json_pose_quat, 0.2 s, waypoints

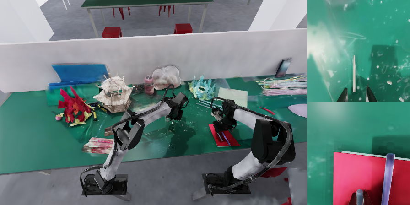R 302 -337 24, 14 3 -99, 22 -98 0, 6. L 383 -70 66, 37 -21 -91, -38 -92 6, 20. Camera -117 60 825, 63 1 -78, 0 -100 -1
{"right": {"position": [0.302, -0.337, 0.024], "rotation": [0.008, -0.991, -0.111, -0.072], "gripper": 0.006}, "left": {"position": [0.383, -0.070, 0.066], "rotation": [0.069, 0.958, -0.186, 0.205], "gripper": 0.020}}

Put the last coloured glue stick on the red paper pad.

{"right": {"position": [0.302, -0.337, 0.022], "rotation": [0.010, -0.991, -0.112, -0.071], "gripper": 0.001}, "left": {"position": [0.371, -0.059, 0.032], "rotation": [0.043, 0.964, -0.187, 0.183]}}
